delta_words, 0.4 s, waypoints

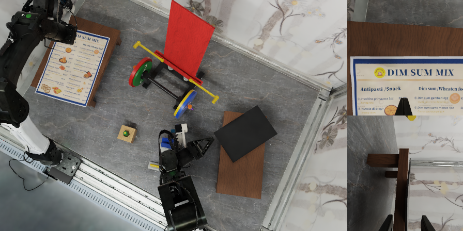R 127 933 73, 84 7 53, 6 -100 4, 34. L -389 881 465, 10 94 33, 96 0 -27, 0. Camera 1022, -1 98 18, 100 1 0

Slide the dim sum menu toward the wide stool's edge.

R right 0 tipaway 0 open 1 L right 15 down 14 away 39 tipnear 8 cw 1 tipleft 3
